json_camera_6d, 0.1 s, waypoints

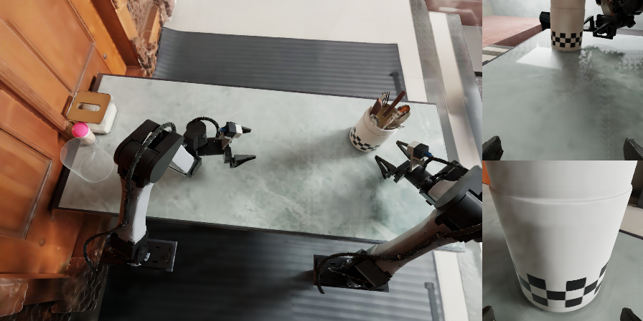R 480 -29 930, -54 -69 47, 83 -51 21, 93. L 28 -55 922, 98 -8 17, 14 91 -38, 93. Camera 897, 1 -37 -93
{"right": {"position": [0.480, -0.029, 0.930], "rotation": [-0.099, -0.509, -0.855, 0.833, -0.512, 0.208], "gripper": 0.093}, "left": {"position": [0.028, -0.055, 0.922], "rotation": [0.128, -0.403, -0.906, 0.144, 0.912, -0.385], "gripper": 0.093}}

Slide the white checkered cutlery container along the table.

{"right": {"position": [0.476, -0.031, 0.930], "rotation": [-0.073, -0.500, -0.863, 0.816, -0.527, 0.237], "gripper": 0.093}, "left": {"position": [0.028, -0.055, 0.922], "rotation": [0.129, -0.400, -0.907, 0.143, 0.913, -0.382], "gripper": 0.093}}
